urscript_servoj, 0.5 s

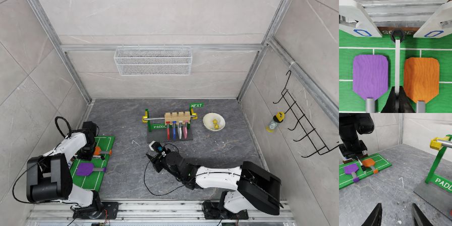R joints 63 80 30 34 12 3, 220 46 173, 62 74 -27, 77 -64 1, 43. L joints 8 86 51 -51 -24 -79, 248 411 71, 2 41 -91, 100 -4 1, 5. Camera -128 -44 890, 64 0 -77, 0 -100 0
servoj([1.1022, 1.3939, 0.5315, 0.5868, 0.2146, 0.0490]) # right
rq_move(139) # right
servoj([0.1434, 1.5017, 0.8932, -0.8829, -0.4256, -1.3813]) # left
rq_move(242) # left

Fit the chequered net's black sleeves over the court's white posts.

servoj([1.1022, 1.3939, 0.5315, 0.5887, 0.2146, 0.0490]) # right
rq_move(136) # right
servoj([0.1411, 1.5234, 0.8567, -0.8213, -0.4351, -1.3809]) # left
rq_move(255) # left
